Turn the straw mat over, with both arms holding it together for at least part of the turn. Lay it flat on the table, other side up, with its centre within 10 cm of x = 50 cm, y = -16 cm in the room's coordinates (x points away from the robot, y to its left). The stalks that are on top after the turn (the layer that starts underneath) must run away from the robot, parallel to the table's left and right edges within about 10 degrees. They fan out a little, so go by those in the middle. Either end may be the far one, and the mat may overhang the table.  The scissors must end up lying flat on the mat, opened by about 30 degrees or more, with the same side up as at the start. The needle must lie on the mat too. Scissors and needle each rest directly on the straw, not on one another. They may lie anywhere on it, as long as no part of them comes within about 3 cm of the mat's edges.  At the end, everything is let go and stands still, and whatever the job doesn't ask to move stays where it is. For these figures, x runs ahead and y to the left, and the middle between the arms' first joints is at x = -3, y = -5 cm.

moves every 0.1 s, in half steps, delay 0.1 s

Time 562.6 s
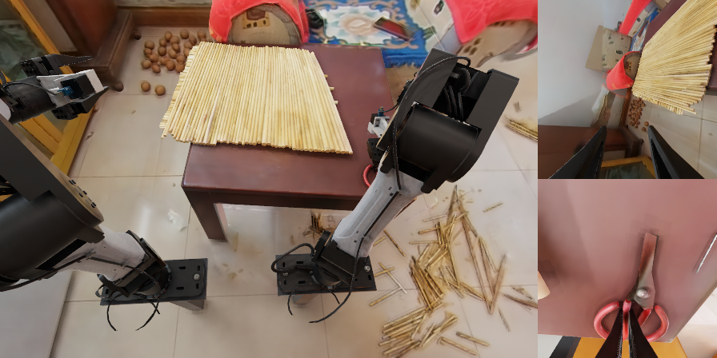C560 R574653347498600499600502509009 L416593363554527580521587456055

R500474500
R500450500
R478420518
R459394540
R420408573505500497492
R391434588506504498492
R372464593502508499492
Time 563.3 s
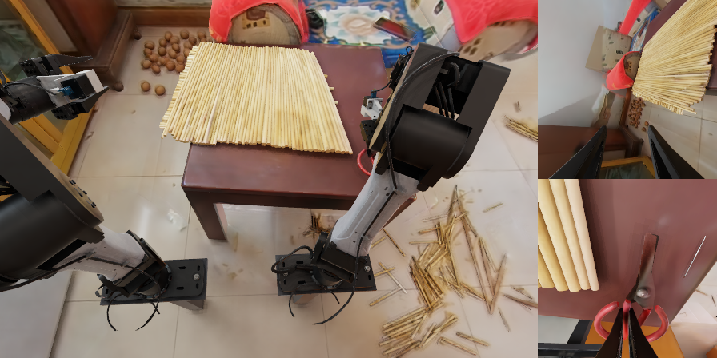C560 R560641359499600499599501514009 L416593363554527580521587456055

R370482593501512502492
R375492598499514502492
R378490601501516502492
R375486604502516501492
R373484605502514501492
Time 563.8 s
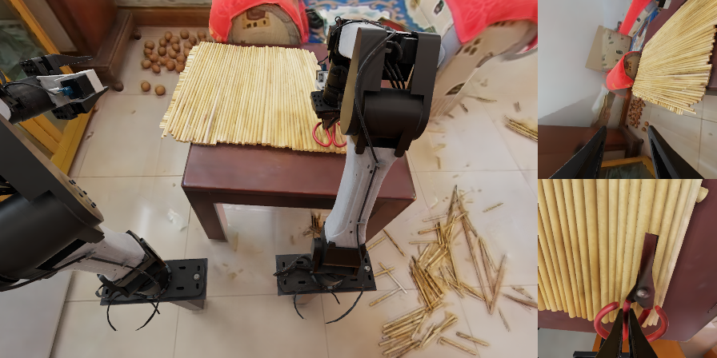C560 R532642380499600499599501514009 L416593363554527580521587456055

R375486598500514500492
R378486593498514501492
R401496572496512501492
R425504551494512502492
R465518516492510500492
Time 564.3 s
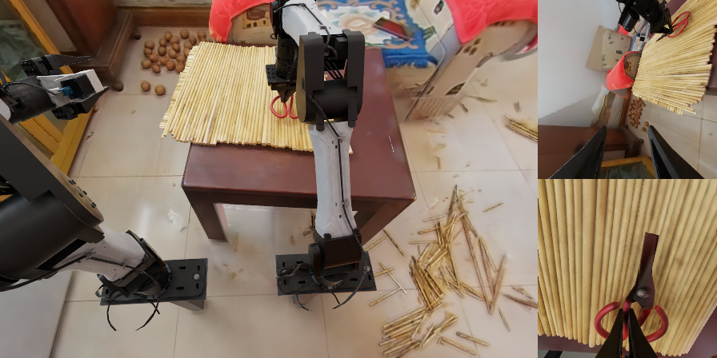C560 R508644400499600501599501512009 L416593363554527580521587456055

R491526498494508500492
R506524490494506500492
R506518498
R505502509504504501492
R505500509504504501492
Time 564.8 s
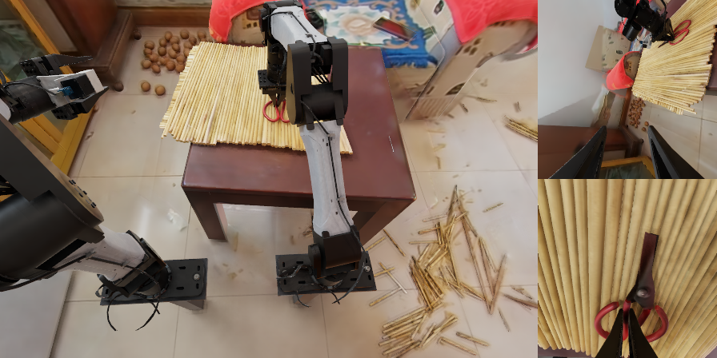C560 R508648398500600497599501510009 L416593363554527580521587456055

R506498507502504501540
R505498505502504501540
R505498505502502501540
R506498507502502501519
R503496505502502501513
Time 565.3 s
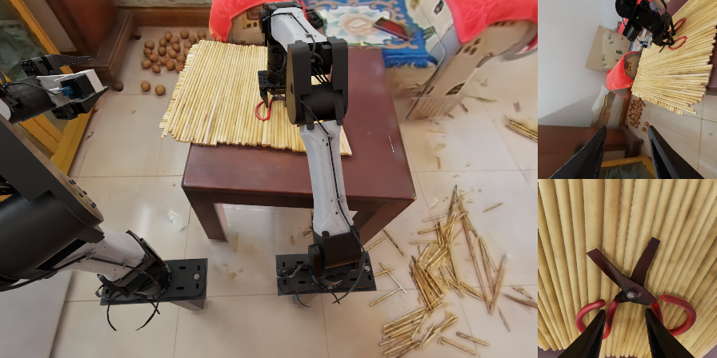C560 R508648398500600497600501509062 L416593363554527580521587456055

R503494505
R503496505
R502496506
R501496504
R501496504
R501496504
R501496504
R501496504
R501496504
R501496504
R501496504
R501496504
R501496504
R501496504
R501496504
R501496502
R501496502
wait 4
R500474500502500499492
R500450500502500499492
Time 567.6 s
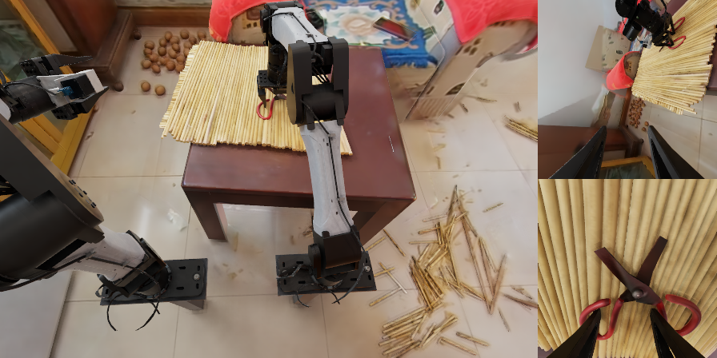C560 R508648398499600498600501509062 L416593363554527580521587456055

R528432490500500500460
R559428472496500499460
R610458441491502498472
R644476426491502498492
R657492422493500498500
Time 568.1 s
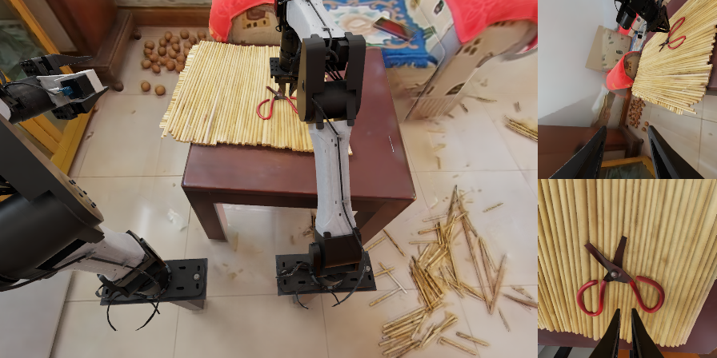C560 R522638394498600498600502504013 L416593363554527580521587456055

R656498441
R648506450502492499500
R645510448502490499500
R646508444502490499500
R648506441500490500500
